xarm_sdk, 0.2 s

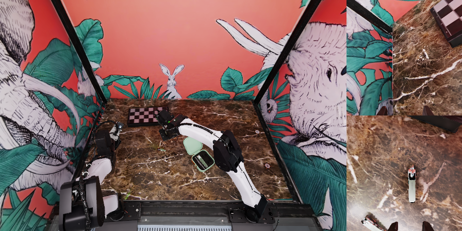R 382 92 76, 34 20 -92, 45 -89 -2, 22. L 352 397 139, 85 28 -44, -7 -77 -64, 34. Camera -121 55 880, 63 0 -78, 1 -100 1
right.set_servo_cartesian([382.3, 92.0, 75.7, -178.5, -23.2, 26.2])
right.set_gripper_position(205)
left.set_servo_cartesian([351.8, 397.2, 138.9, -124.3, -39.3, -48.3])
left.set_gripper_position(312)

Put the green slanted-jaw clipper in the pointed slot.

right.set_servo_cartesian([393.4, 94.2, 59.8, -180.1, -23.1, 24.8])
right.set_gripper_position(202)
left.set_servo_cartesian([351.9, 397.2, 138.7, -124.3, -39.2, -48.1])
left.set_gripper_position(317)
